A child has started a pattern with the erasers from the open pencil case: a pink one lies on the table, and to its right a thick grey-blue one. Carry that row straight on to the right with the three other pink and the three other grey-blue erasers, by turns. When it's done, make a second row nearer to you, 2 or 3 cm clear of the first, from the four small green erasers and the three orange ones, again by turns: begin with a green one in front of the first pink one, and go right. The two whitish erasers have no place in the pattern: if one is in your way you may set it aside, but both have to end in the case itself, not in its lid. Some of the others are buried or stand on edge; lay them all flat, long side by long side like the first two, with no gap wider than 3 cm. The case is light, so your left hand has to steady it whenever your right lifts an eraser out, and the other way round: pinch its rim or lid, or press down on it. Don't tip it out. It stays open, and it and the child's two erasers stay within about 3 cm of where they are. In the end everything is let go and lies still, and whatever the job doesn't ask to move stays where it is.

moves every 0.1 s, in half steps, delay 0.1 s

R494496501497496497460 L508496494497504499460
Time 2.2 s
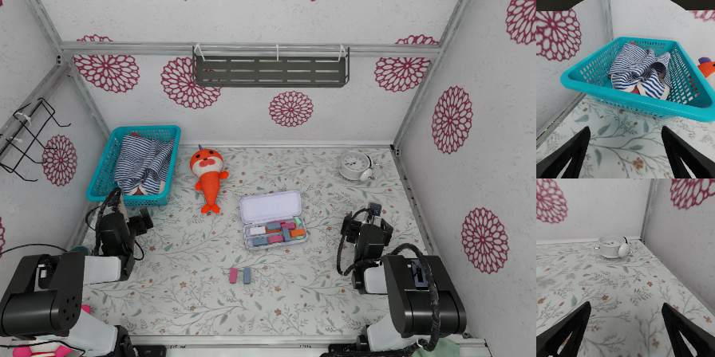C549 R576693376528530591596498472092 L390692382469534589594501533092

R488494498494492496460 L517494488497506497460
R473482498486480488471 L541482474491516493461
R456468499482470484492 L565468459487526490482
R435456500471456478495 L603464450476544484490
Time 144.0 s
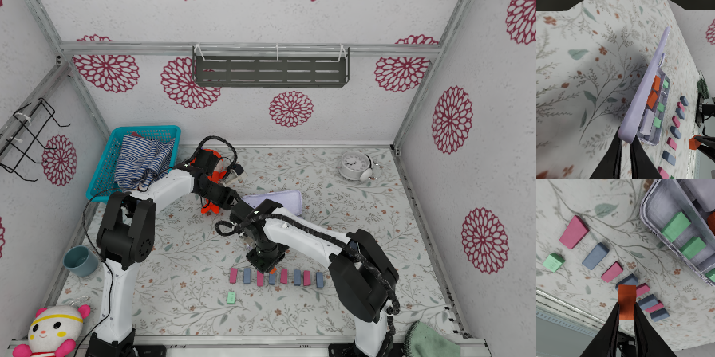C549 R497697335505600495579499561019 L480700390572570502554447435011

R426476434511612511490
R424490439510606513490
R423504448511602515490
R438522466508582514490
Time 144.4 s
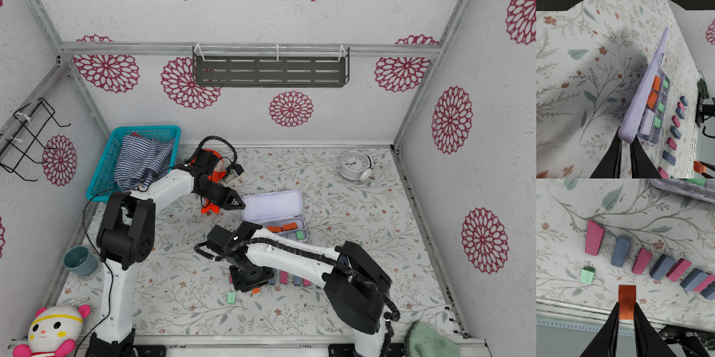C549 R487698323503600497598498520019 L480700390572570502554447435011

R455540480505566513490
R473550492503544507490
R482550499502528506490
R482538499502516506490
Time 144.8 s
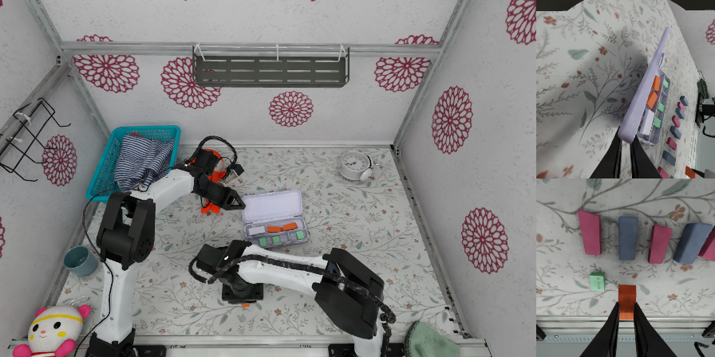C549 R484706318502600498600498496019 L480700390572570502554447435011

R485530500502510506490
R485520500502506506490
R487512499502504506490
R487504501502504506490
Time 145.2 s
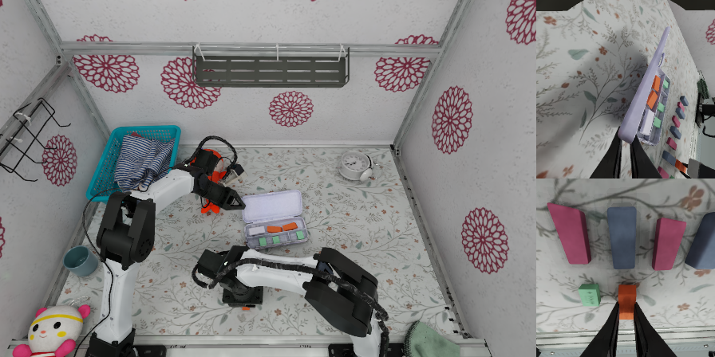C549 R484711318502600498600498494019 L480700390572570502554447435011

R487500501502504506490
R488498503
R490496502
R490496502
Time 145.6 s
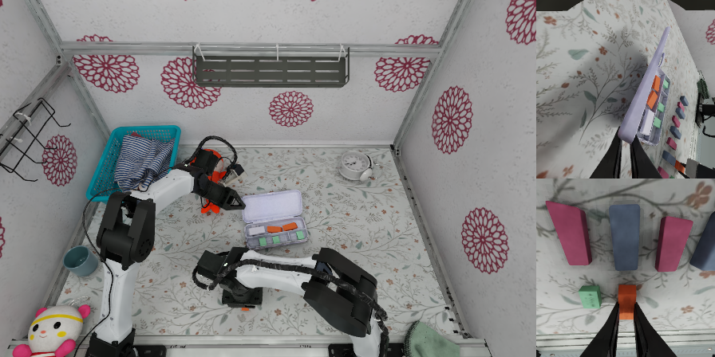C549 R484711318501600498600498494019 L480700390572570502554447435011

R492498501
R492496501
R492496501
R492496501
R492496501
R492496501
R492496501
R492496501
R494496502
